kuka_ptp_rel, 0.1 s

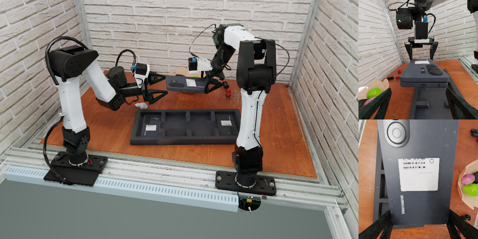R joints 18 100 96 -74 -22 -87, 328 -128 201, 7 41 -91, 95 27 19, 78. L joints -24 97 27 79 51 5, 289 36 206, 26 -96 10, -94 -28 -21, 91. Camera -601 -174 701, 80 13 -59, 16 -99 0

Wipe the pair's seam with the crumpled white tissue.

R: PTP_REL {A1 0.17, A2 0.00, A3 -0.32, A4 1.86, A5 0.21, A6 -0.10}
R: GRIP(38.0)
L: PTP_REL {A1 3.70, A2 0.10, A3 0.62, A4 -4.14, A5 0.65, A6 1.75}
